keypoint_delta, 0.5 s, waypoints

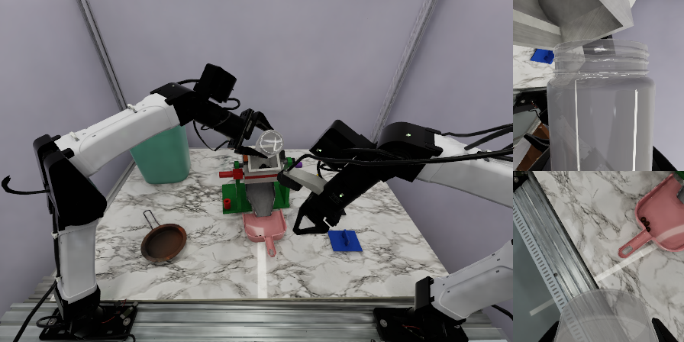R 110 400 308, -49 87 3, 50 26 83, 62. L 34 315 491, 85 52 7, 36 -68 64, 63. Camera 636, 1 64 77, 100 -1 0

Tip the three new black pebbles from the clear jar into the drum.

R500500500505503509494497491 L498501499490524481506486510
